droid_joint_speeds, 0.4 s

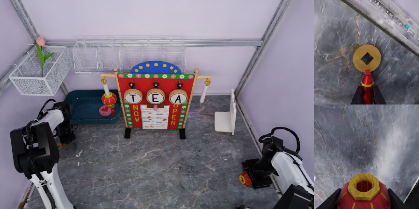R joints -30 75 45 -59 0 51, 168 -406 65, 2 0 -100, -99 -11 -2, 60. L joints 16 124 91 -53 -16 -107, 395 467 26, 0 28 -96, 83 53 15, 15. Camera -57 18 817, 66 -4 -75, -3 -100 2

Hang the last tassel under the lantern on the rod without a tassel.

[0.00, -0.01, 0.00, 0.00, 0.00, 0.00, 0.48, 0.00, 0.01, 0.03, 0.01, 0.01, 0.00, 1.00]
